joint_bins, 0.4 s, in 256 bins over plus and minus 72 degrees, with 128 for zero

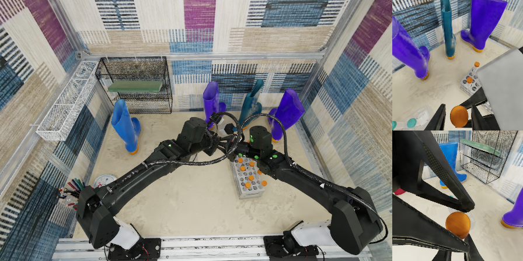R joints 29 79 53 7 -29 -11, 334 -26 244, 48 83 -30, 87 -50 1, 14. L joints -45 86 79 -22 -1 1, 336 -19 287, 63 -60 -49, -70 -72 -2, 30. Camera -114 60 889, 62 0 -78, -2 -100 -1

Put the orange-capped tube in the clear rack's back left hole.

128 128 128 128 128 128 23 128 128 128 128 128 128 44
